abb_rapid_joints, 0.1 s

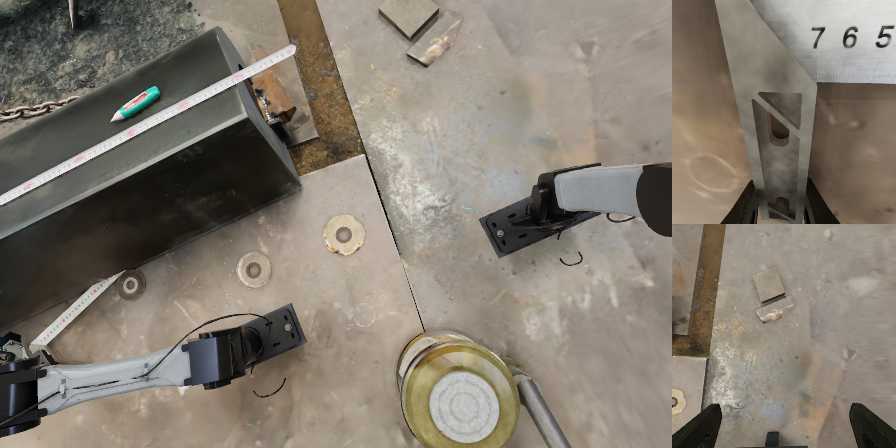R joints -13 76 98 -84 -5 -10, 271 -349 415, 48 -2 -88, -3 -100 1, 92. L joints 74 148 110 -44 -7 55, 116 793 16, -9 16 -98, 34 -92 -18, 31. Camera -3 -10 855, 19 8 -98, -40 -90 -15
T_ROB_R: MoveAbsJ [-13.2,76.0,98.3,-83.9,-5.2,-10.4], vmax, fine, tool0;
T_ROB_R: g_MoveTo 92.2;
T_ROB_L: MoveAbsJ [74.4,148.3,109.8,-43.7,-7.4,54.7], vmax, fine, tool0;
T_ROB_L: g_MoveTo 31.5;

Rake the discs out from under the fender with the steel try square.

T_ROB_L: MoveAbsJ [73.8,145.5,104.9,-41.9,-6.2,66.8], vmax, fine, tool0;
T_ROB_L: g_MoveTo 28.1;
